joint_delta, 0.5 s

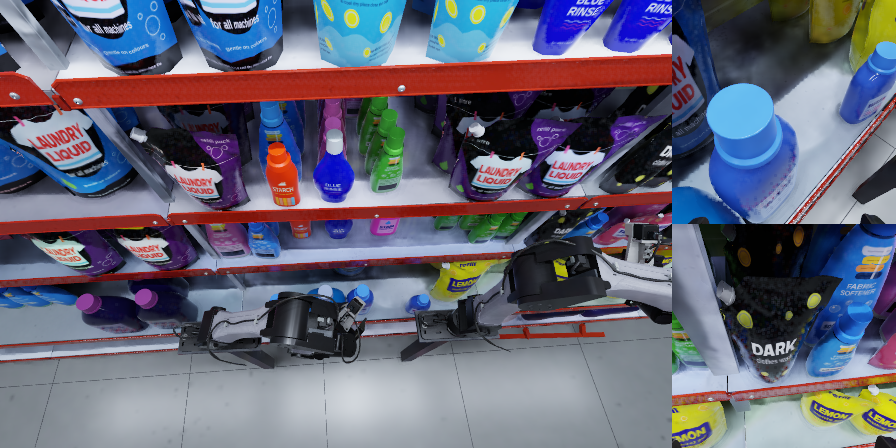R joints -98 88 77 -76 -55 -93, 101 -598 228, 81 -14 -57, -11 -99 8, 92. L joints -98 138 34 57 -42 -37, 67 -49 -98, 60 -59 -54, -71 -71 -1, 69. Camera -164 21 941, 46 -3 -89, -5 -100 0

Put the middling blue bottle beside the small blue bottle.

R500500500500500500501 L565342444302758629501
